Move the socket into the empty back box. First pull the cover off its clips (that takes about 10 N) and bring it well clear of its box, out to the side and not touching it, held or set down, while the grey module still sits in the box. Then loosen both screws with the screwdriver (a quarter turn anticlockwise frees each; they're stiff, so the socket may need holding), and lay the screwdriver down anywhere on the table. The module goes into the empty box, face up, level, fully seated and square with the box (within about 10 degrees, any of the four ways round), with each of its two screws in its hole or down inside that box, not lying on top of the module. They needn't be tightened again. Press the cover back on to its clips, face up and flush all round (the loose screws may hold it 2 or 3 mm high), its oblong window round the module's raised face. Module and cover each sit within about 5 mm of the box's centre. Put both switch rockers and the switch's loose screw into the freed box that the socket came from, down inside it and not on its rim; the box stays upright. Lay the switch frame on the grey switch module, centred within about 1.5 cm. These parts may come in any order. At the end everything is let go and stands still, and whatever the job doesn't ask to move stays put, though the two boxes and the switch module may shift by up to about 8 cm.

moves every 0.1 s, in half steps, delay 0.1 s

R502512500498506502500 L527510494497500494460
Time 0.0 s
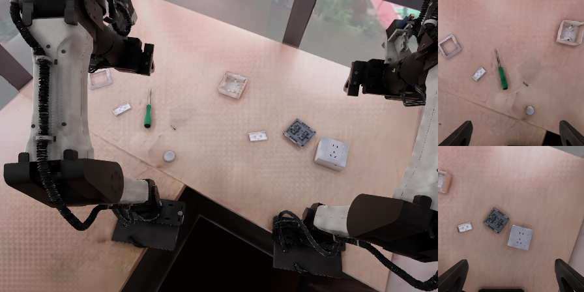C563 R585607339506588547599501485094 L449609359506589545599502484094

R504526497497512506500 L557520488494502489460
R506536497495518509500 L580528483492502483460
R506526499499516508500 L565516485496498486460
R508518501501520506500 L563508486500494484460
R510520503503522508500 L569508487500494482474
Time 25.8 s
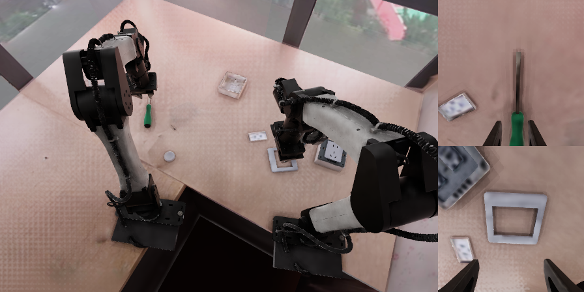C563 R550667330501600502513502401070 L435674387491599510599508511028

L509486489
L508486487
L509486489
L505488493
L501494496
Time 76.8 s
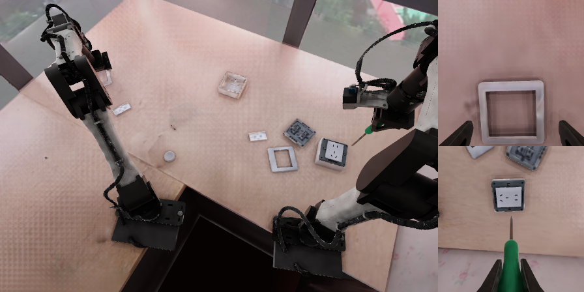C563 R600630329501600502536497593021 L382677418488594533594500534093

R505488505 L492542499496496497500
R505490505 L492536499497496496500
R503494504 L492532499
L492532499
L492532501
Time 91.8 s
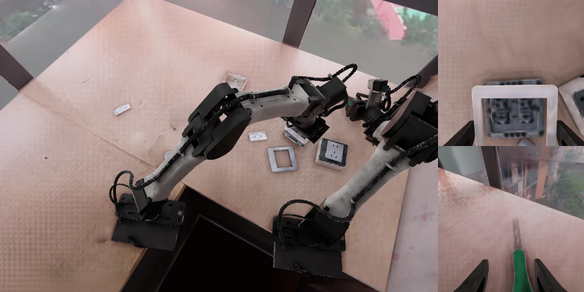C563 R620672387475525594597508524049 L572672353527593524568499426086

R509438509513500490500 L502548500495498507490
R507444509511500490500 L504542501497498506490
R505462507509500493500 L504534501497498504490
R505482505505500495500 L504532503
R504494503 L504532503
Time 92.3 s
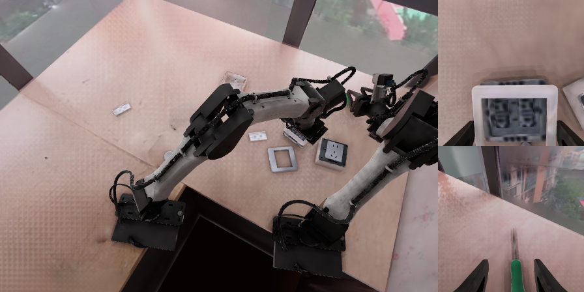C563 R620665388476522595597503524049 L571675353526594523568500426086

R503496504 L504530501
R503498504 L502528500
L500516500
hold
L502496500
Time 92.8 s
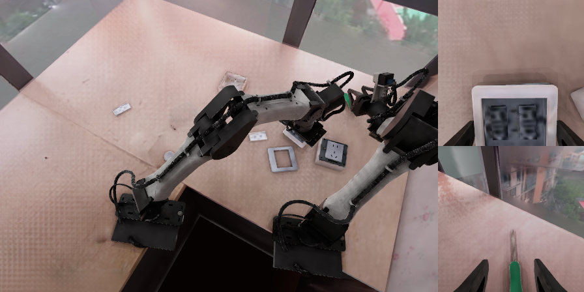C563 R621664388476521595597502524049 L572679353524594522568500427086

hold
hold
R500504500
R500506500
R500506500
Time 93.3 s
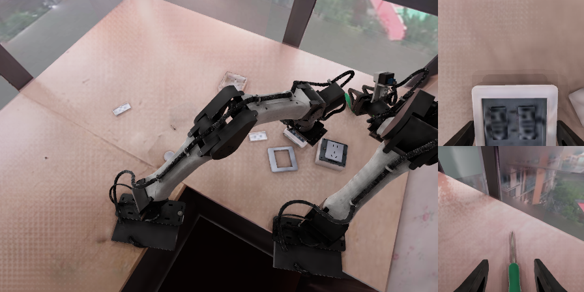C563 R621663388476521595597501524049 L572678353524594523568500427086

R500508500
R500508500498500502527 L498500498500500502514
R498508498498500502527 L498500500500500502508
R498508498498500502513 L498500500500500500507
R498508498
R498508498
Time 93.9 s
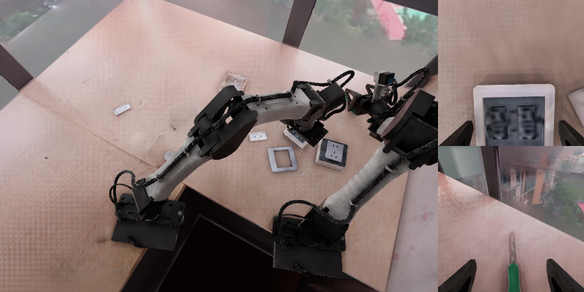C563 R621663388476520595597501524076 L572678353524594523568500427092

R498508498
R498508498 L500490500
R498506498 L502480500502500498500
R498508498 L502476502
R498506498 L504468503503500494500
R494498489492498497500 L504452503503500494500
R489486479485496492500 L504436503503500494500
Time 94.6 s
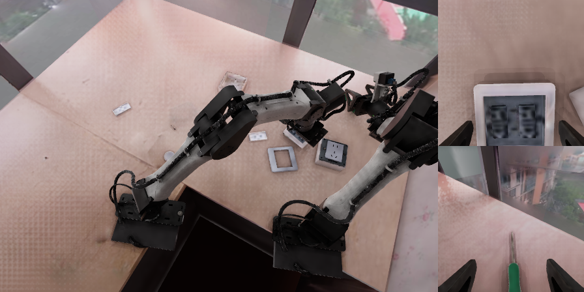C563 R621664388476521595597502524076 L572678353524595522568500427092

R478482458474492485500 L480420503498500498500
R472468439469488478500 L456408504494500503500
R477464447475490479500 L454418500494500503500
R473482431469488478500 L438418506494500503500
R465506416459486479500 L430420505494502503500
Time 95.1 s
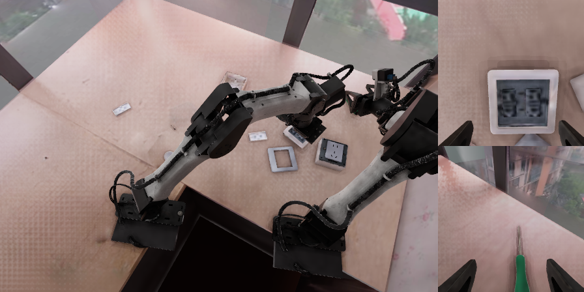C563 R617659382473534590595496531076 L566672353519596519570500428092

R457512401452482474500 L415428501491502507500
R454500393454476470500 L403440497487504512500
R452496393455472468500 L402452493487504512500
R454496393456468470500 L402460489486506514500
R454496393458464469500 L405460486485506512500
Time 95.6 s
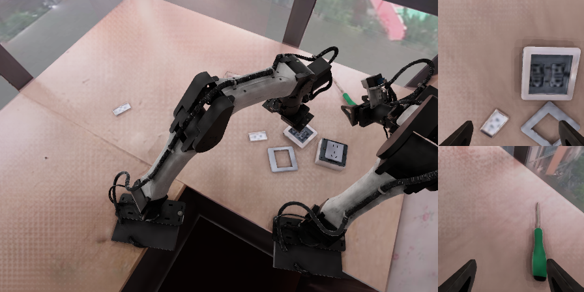C563 R610661368470559575589490544076 L552664356514598514572500430092

R451492391458462469500 L410456488487506512500
R449490392460458471500 L412456488487506512500
R450486394462454471500 L412456488487506512500
R450484398466450472500 L415460485487506510500
R448484400469448476500 L415462481487506510500
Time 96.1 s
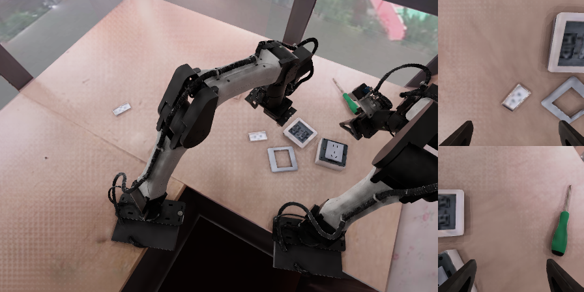C563 R606662354468577555574485565076 L538659357506599508572501431092

R449484404473444477500 L419464481487506510500
R449482408475444479500 L425464482489506510500
R456480427480454487500 L443470481491508507500
R457480431482456488500 L447472481491508505500
R459480437485456490500 L451474480491506505500
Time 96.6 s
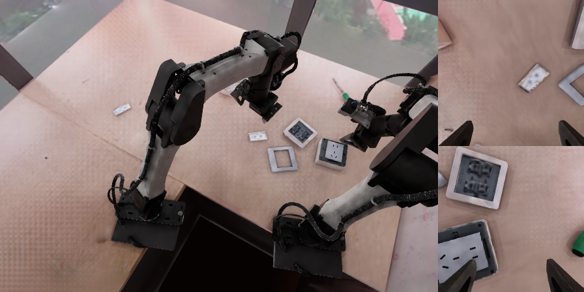C563 R602663344466586538553484583076 L528657357501600503572501431092

R457480437487458490500 L453474480493506505500
R460480443489466493500 L455472480494504503500
R463482446490476497500 L459472479494506503500
R461488447488482502500 L459472481496506501500
R458494445486486504500 L461474483496506501500
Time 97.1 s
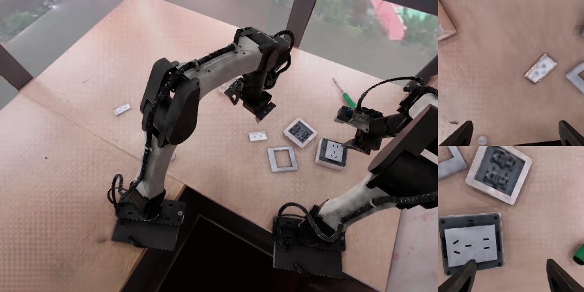C563 R601663341468589532538481590076 L523655357499600501572501431092

R456498441487486506500 L461476483496504501500
R456498443487488506500 L466476484
R461494449487490506500 L471478482496504501500
R465492452487492506500 L475480481496506501500
R466490456487492506500 L479480481496506501500
